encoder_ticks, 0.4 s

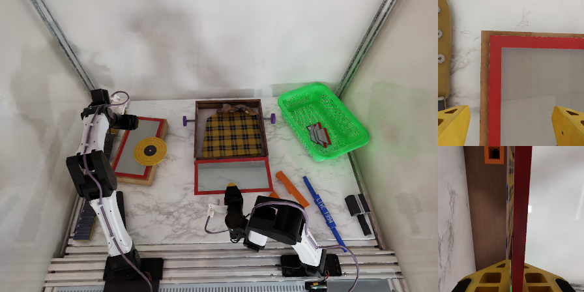R joints 68 121 27 84 61 -82, 276 -40 77, 99 9 -8, 8 3 100, 2. L joints 14 131 117 -48 14 18, 555 391 119, 51 -13 -85, -15 -99 5, 60. Camera -104 1 986, 52 0 -85, -2 -100 -1
2818,3420,2358,3000,2743,1112,2,2207,3533,3380,1507,2204,2251,60

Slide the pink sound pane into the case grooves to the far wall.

2815,3440,2360,3022,2744,1109,0,2207,3533,3380,1507,2204,2251,60
